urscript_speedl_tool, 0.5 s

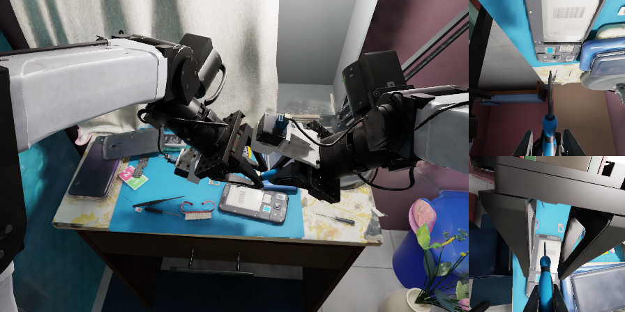R 58 423 288, -68 71 20, 15 -13 98, 12. L 28 426 293, 69 70 -18, 26 0 97, 31. Camera 546, -2 79 61, 100 2 0

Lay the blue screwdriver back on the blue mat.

speedl(in_tool([0.000, 0.000, 0.000, 0.00, 0.00, 0.00]), a=5) # right
rq_move(255) # right
speedl(in_tool([0.001, -0.001, 0.001, -0.01, 0.01, 0.00]), a=5) # left
rq_move(184) # left
